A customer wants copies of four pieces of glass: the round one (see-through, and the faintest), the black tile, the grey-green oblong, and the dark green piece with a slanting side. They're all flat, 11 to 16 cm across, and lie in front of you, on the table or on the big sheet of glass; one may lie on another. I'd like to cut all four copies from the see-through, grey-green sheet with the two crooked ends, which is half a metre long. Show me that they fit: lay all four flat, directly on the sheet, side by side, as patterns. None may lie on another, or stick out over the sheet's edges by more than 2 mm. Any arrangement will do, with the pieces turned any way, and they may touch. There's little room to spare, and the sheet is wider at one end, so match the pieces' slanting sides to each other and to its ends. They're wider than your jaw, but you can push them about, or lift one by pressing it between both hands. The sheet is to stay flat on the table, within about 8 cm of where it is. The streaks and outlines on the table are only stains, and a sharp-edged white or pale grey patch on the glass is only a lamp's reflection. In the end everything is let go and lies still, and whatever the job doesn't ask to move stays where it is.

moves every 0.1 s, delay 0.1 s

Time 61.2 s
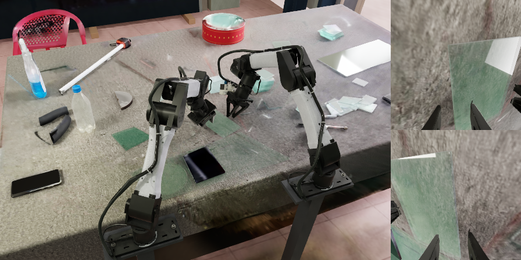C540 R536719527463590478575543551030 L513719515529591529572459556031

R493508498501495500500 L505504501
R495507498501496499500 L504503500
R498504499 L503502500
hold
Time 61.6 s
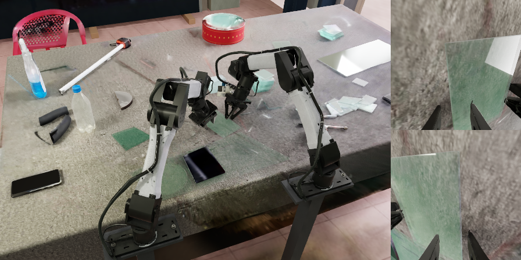C540 R534721526464590477573543553030 L514720515529591529572459556031

hold
hold
hold
hold
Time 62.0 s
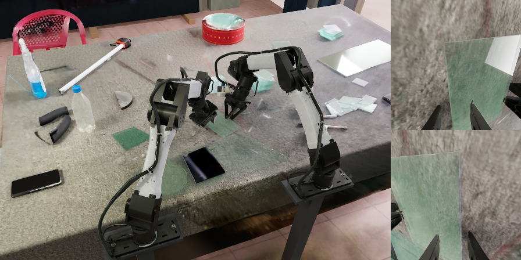C540 R534721526465591477573542554030 L515720515529591529572459556031

hold
R499501499 L502501501501500501500
R497501498 L505502503502501502500
R496501497499499500500 L506501502502501501500
R495501496 L506501502
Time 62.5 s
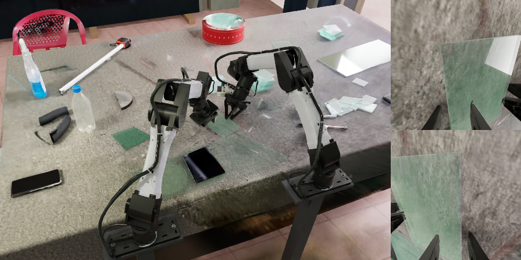C540 R534721526465591477573542555030 L516720516529591531573459555031

R494501495499498500500 L505501499501501500500
R493501493 L506501498
R492501493499498501500 L507501496500502500500
R490500490498498502500 L510501495
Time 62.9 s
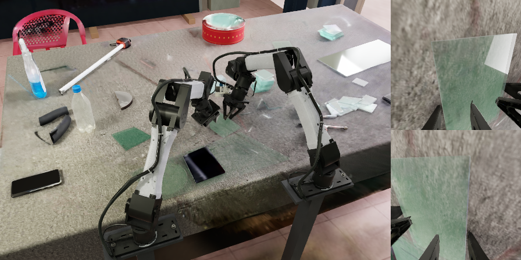C540 R533721526466591477572541556030 L517720517528591532573458554031

R490499489497498503500 L511500496500503497500
R489498489496499505500 L512499496500503496500
R486489490497498506500 L515486499503504495500
R484479490498498508500 L517473503505504494500
R480471492500498510500 L519461506508504492500
R477462494500498513500 L521448509510505491500
R475454491500498514500 L523439508511505490500
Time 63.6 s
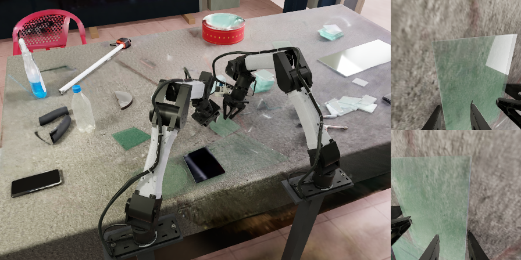C540 R533721526466592478572540556030 L517720517527590533573458554031

R473447488500497515500 L526430506511506489500
R474451486500497515500 L525433505511506489500
R475454479498497514500 L527439497509507489500
R477458470496497514500 L529446489507508490500
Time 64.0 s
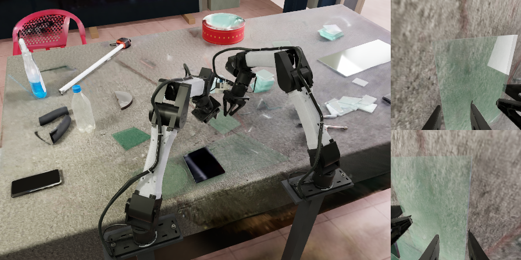C540 R533716527466592479572539557030 L517716518527590534573458553031

R479462459495499514500 L531450478507510490500
R481465449495500514500 L532453469507512489500
R483470441495502513500 L532459461506513489500
R484474438494504513500 L532463458506513490500
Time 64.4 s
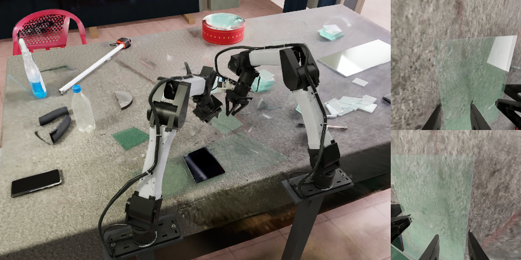C540 R534713520466592480573539557030 L518712512528590534574457551031

R486477435493504513500 L533466455505514490500
R488478435493505513500 L533468454505515489500
R485478448493503513500 L531468466506513489500
R486478448493503512500 L531469466506514489500
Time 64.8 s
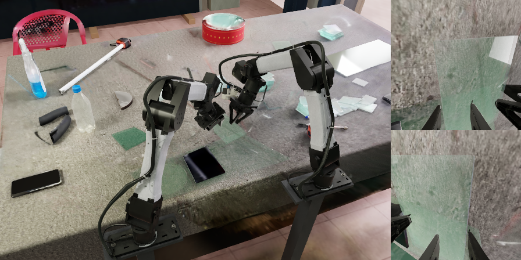C540 R537712507464592483576539553030 L520712499530590532577458547031

R486480445493504513500 L531470462506514489500
R486480449493502513500 L530470466505513489500
R487479448493503513500 L530470464505514489500
R487480447494503514500 L530471462505514489500
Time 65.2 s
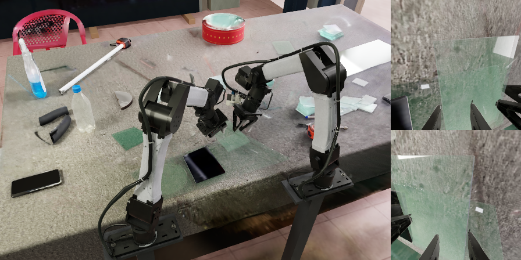C540 R539712496463592485578539548030 L522712489531590530580458543031

R486481452493502513500 L529471467504513489500
R487481453493502513500 L529471467504513489500
R487482452493503514500 L528473465505513488500
R489482447493503513500 L530473461504513488500
